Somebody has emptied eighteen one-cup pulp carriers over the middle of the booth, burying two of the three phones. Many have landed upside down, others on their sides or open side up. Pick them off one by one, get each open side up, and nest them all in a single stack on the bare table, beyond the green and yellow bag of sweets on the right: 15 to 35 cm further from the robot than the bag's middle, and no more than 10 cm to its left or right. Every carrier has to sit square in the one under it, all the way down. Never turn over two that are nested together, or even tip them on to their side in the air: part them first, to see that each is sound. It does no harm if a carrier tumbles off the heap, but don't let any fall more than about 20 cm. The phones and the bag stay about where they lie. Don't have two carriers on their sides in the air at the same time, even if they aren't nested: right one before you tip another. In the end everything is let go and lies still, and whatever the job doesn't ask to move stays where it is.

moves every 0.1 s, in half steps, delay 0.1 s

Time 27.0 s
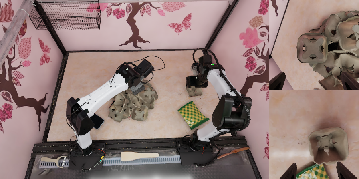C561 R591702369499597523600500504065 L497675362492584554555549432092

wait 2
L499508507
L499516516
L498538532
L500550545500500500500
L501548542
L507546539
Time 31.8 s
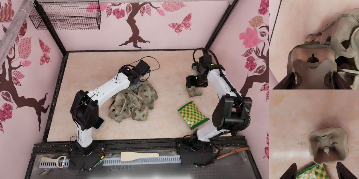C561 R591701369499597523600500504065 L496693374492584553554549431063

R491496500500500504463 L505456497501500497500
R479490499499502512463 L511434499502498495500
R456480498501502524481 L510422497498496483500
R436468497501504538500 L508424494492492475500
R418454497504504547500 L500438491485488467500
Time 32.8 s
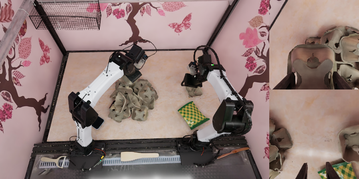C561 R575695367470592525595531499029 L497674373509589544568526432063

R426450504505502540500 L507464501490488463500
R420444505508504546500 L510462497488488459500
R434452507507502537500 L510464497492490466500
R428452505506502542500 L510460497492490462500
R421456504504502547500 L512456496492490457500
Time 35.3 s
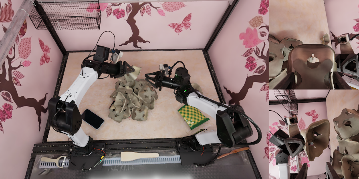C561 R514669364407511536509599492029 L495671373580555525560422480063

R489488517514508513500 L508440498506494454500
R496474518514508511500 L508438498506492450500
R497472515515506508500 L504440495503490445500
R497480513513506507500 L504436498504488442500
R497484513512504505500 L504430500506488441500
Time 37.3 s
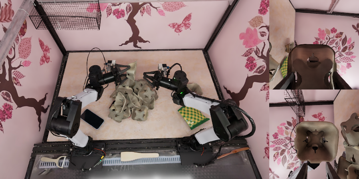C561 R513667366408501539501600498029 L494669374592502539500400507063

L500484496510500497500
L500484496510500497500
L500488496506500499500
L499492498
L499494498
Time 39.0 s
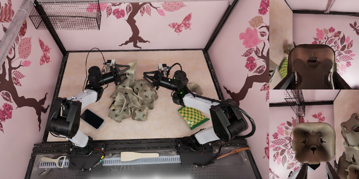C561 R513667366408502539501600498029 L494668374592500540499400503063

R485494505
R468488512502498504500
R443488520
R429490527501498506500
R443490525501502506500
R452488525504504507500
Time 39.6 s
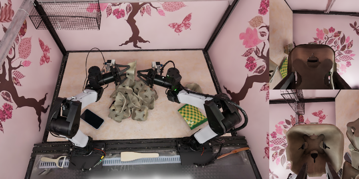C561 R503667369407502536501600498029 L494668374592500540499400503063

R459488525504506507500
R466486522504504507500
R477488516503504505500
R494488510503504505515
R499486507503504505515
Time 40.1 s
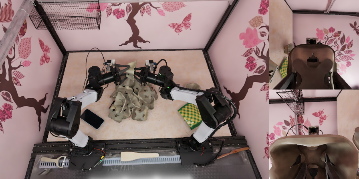C561 R495667372407501536500600499032 L494667374592500540499400503063

R500490504502504504509
R499490503
R499490503
R501490502
R500490500
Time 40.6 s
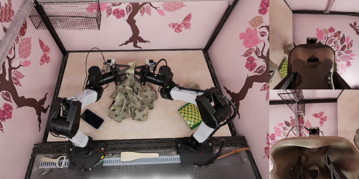C561 R495667373407500537500600499043 L494667374592500540499400502063

R500492500
R500492500502500504522
R500494500501500502522
R502498499500500500514
R502498499500500500514
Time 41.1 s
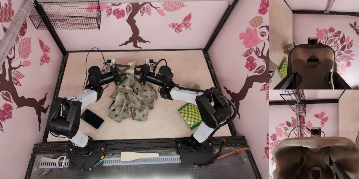C561 R495666373407499538499600500051 L494667374592500540499400502063

R500500500500500500514
R500498500500500500514 L497500499500500500531
R500500500500500500514 L497500499500500500531
R508500498500500500514 L482500496500500500518
R517500498499500498514 L467500492
R532498497499498489514 L451498487503502505500
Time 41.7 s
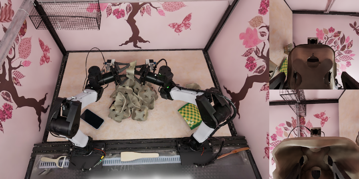C561 R495666373407499538499600499051 L494667374592500540499400502092

R546498492498496479514 L439498482503502510500
R558500491499496467514 L460502475505506522500
R562500486499494458514 L485510471505508531500
R566512484497490450514 L509516473505510540500
R574528482494490445514 L517518476507510544500
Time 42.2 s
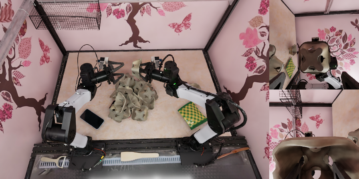C561 R503663374409510539511599500051 L486663373591505540508400495092

R587548478491488444514 L522528473507508548500
R593560471487488444514 L522538473503506550500
R573554467486488455513 L513542478499502541500
R571550464488486459514 L511540477500502540500
R577544461489486461513 L511538477502502539500
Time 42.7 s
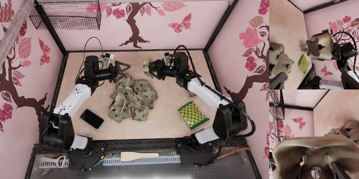C561 R519667376416537539540592498051 L491663369590525536532406486092

R575536462491486464513 L513530478504502538500
R585534464493488463513 L515522477508502538500
R584536462493486463513 L515524477508502538500
R586536463491486464513 L514524475507502539500
R589540463490488463513 L515524477508502538500
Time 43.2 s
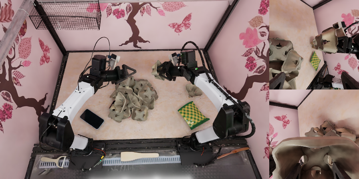C561 R534673375425555536559581498051 L497666366584542535551416479092

R592546464489488461513 L513526478508500538500
R589556463487490462513 L511530478507500539500
R590562465484490461513 L511530478507500539500
R590566465483490462513 L513530482507500541500
R589562468483490462513 L514536484507500541500
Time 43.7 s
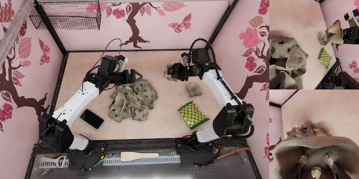C561 R551677374438570535575566500051 L503667361575556536566431470092

R589560468483490462513 L514542484506500542500
R588560466484490461513 L513550486505498545500
R581558465484492463513 L512552487504498543500
R581560465483492462513 L512552487508498546500
R583562464482492460513 L513550486508498547500
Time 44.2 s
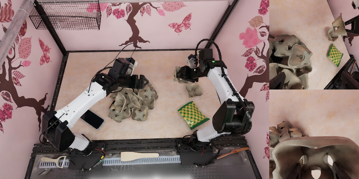C561 R568685374456583534589546501051 L509670356563567539577449462092

R572558465480492465513 L508546489506496542500
R574562465480494461513 L510548488508498546500
R576566464480494456513 L509552487510498551500
R573570463478494453513 L513556486514498558500
R570576462478496453513 L513558482514500562500
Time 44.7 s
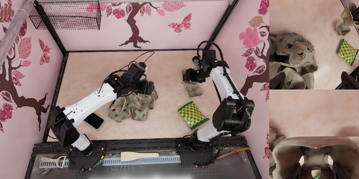C561 R582691374478592533597522502051 L517674352548577543585471456092

R555570463477496460513 L504560487515498564500
R540558464480498470513 L495558491514496562500
R526544467483498480513 L483548497512494550500
R512536467483498489513 L479544499511494548500
R502532465482498496513 L477540498511496548500
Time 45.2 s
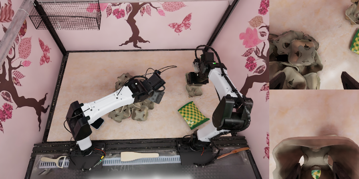C561 R591697374498595531600501502051 L524681347527583549587500450092

R500530464482498500513 L482538500510496546500
R497532463482498500513 L482542496510498546500
R497532463482498500513 L478542496509498545500
R496528466483498502513 L475538499509496545500
R496518475487498502513 L474532502508496538500
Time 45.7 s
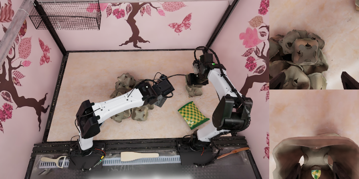C561 R592699372500596528600500502051 L526684346513583554584520450092

R497510481492498502513 L474532502507496537500
R498506487494500501513 L471532501507496537500
R499504494496500500513 L471528501505496531500
R499500498498500501513 L472526503502496526500
R501498502500500500513 L470522502502496521500
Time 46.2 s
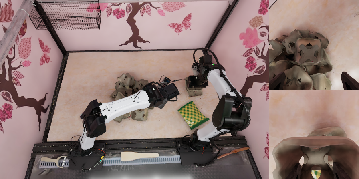C561 R591702369499597523600500503051 L527686346504582558581531450092

R500496504503500501513 L472520503501496520500
R500496504503500501513 L472522503501496520500
R500496504503500501513 L474522502500496518500
R500496504503500501513 L479520502499496516500
R500496504503500501513 L485516501499498512500
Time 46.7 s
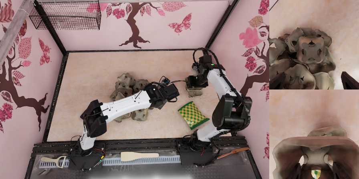C561 R591702369499597522600500503052 L525687346500581558580536451092

R500496504503500501513 L489508501499498507500
R500496504503500501513 L496500500
R500496504503500501513
R500496504503500501513
R499496503503500501513
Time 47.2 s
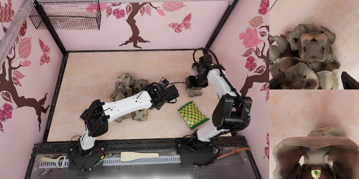C561 R591702369499597522600500503052 L523689346495581558578539451092

R499496503502500499513
R498498501500500500513
R500498500500500500513
R501498502500500500513
R495500512500500500513
R488504524500500500513
R475514549502500499513
R464526566500502500513
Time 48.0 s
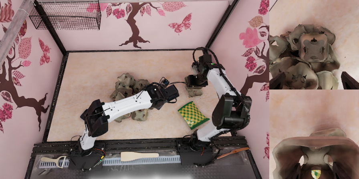C561 R591702371499597523600500504052 L523688346495581558578539451092

R468526561500502500513
R471526566502504499513
R472524568503506496513
R473522570503506496513
R473534561503506496513
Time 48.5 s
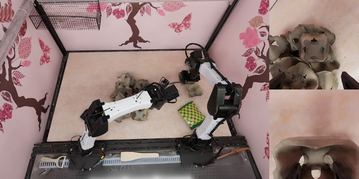C561 R583707383497597523600502506052 L523688346495581558578539452092

R482540548500506496513
R490538537500506496513
R496538527502506495513
R500534518503506496513
R503534510503504496513
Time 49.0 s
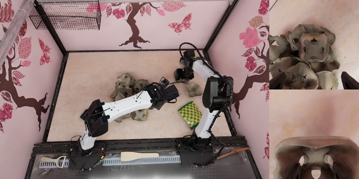C561 R579713391497597523600502505052 L523688346495581558578539452092

R504538503500504496513
R503544496495504496513
R504540494495504496513
R504538494495502496513
R503538492495502496513
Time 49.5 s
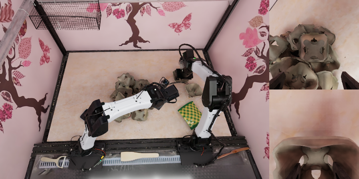C561 R579716393497597526600502504052 L523688346495581558578539452092

R503538492495502496513
R503538492495502496513
R503534489494502496513
R503528492494502496513
R504524491494502496513
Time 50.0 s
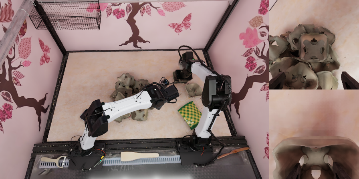C561 R579719393497597526600502504052 L523688346495581558578539452092

R503524489494502496513
R504522491495502496513
R504522491495502496513
R503520492495502496513
R501514493496502497513
R500506496497502499513
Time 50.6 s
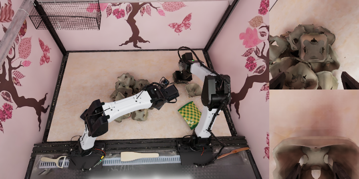C561 R579721392499597524600500504052 L523688346496581558578539452092

R501500497499502498513
R500500500500500500513
R500498500500500500513
R500498500500500500513
R500502500500500500513
R500504500500500500513
R500508500500500500513
R500514500500500500513
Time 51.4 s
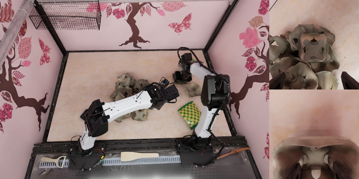C561 R579722392499597524600500503052 L523689346496581558578539451092

R500520500500500500513
R500522500500500500513
R500518500500500500513
R500500500500500500513
R500500500500500500513
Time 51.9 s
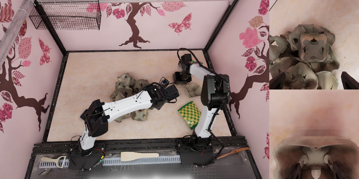C561 R579723392499597524600500503052 L523689346496581558578539451092

R500500500500500500513
R500500500500500500513
R500500500500500500513 L499510507
R500500500500500500513 L498518514
R500500500500500500513 L498542530502500499500
R500500500500500500513 L493564539
R500500500500500500513 L490562537
R500500500500500500513 L495554534
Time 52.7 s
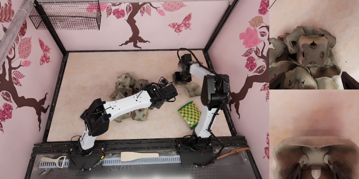C561 R579723392499597524600500503052 L523693350496581559579538453092

R500500500500500500513 L501542529
R500500500500500500513 L499540525
R500500500500500500513 L497540524
R500500500500500500513 L495538521
R500500500500500500513 L493534517
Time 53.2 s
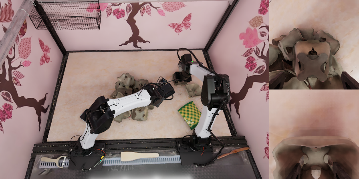C561 R579723392499597524600500503052 L524700355497581559580538453092

R500500500500500500513 L493530513
R500500500500500500513 L490528512
R500500500500500500513 L491526509
R500500500500500500513 L491526509
R500500500500500500513 L490528507
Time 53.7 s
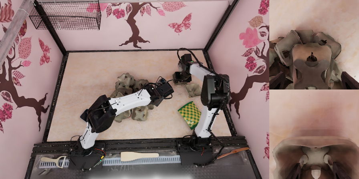C561 R579723392499597524600500503052 L524703357498580559580537453092

R500500500500500500513 L489524505500502504495
R500500500500500500513 L488522504500502504495
R500500500500500500513 L488516504499502503494
R500500500500500500513 L490512503499502503494
R500500500500500500513 L490510503499502503494
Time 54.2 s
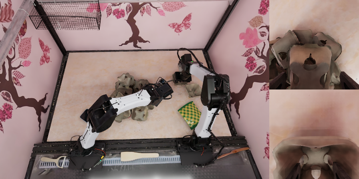C561 R579723392499597524600500503052 L524705358498580559579537452086

R500500500500500500513 L489510501499500503494
R500500500500500500513 L489506501499500503494
R500500500500500500513 L494500501499500503494
R500500500500500500513 L498498501500500500494
R500500500500500500513 L500496500500500500494
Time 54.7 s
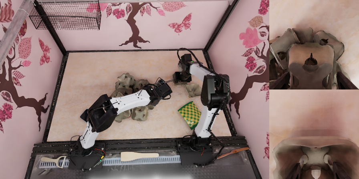C561 R579723392499597524600500503052 L523707358497581559579538452076

R500500500500500500513 L500498500500500500494
R500500500500500500513 L500496500500500500494
R500500500500500500513 L500496500500500500494
R500500500500500500513 L500496500500500500494
R500500500500500500513 L500496500500500500494
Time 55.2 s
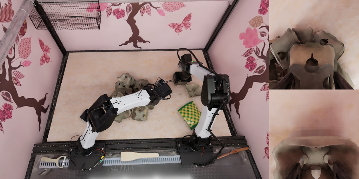C561 R579723392499597524600500503052 L523707358497581559579538452065

R500500500500500500513 L500498500500500500494
R500500500500500500513 L499498498500500500494
R500500500500500500513 L501498497500500500495
R500500500500500500513 L499498498500500500495
R500500500500500500513 L499498498500500500507
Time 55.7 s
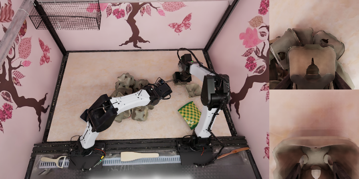C561 R579723392499597524600500503052 L523707358497581559579539452062

R500502500500500500513
R500500500500500500513
R500500500500500500513
R500500500500500500495
R500500500500500500495
